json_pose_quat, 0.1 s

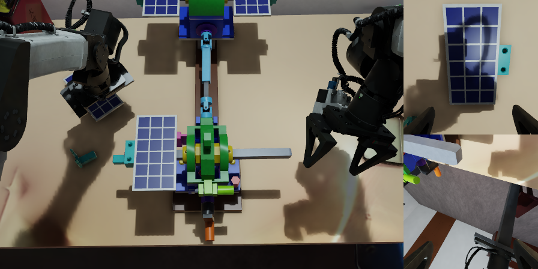R 239 -222 229, -52 35 -77, -1 -91 -41, 94. L 466 225 75, 20 16 -97, 63 -77 0, 93. Camera 12 -7 856, 41 0 -91, -1 -100 -1
{"right": {"position": [0.239, -0.222, 0.229], "rotation": [0.204, -0.940, -0.055, 0.267], "gripper": 0.094}, "left": {"position": [0.466, 0.225, 0.075], "rotation": [0.042, -0.933, -0.335, -0.123], "gripper": 0.093}}

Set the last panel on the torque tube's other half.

{"right": {"position": [0.236, -0.243, 0.210], "rotation": [0.333, -0.907, -0.056, 0.250]}, "left": {"gripper": 0.094}}
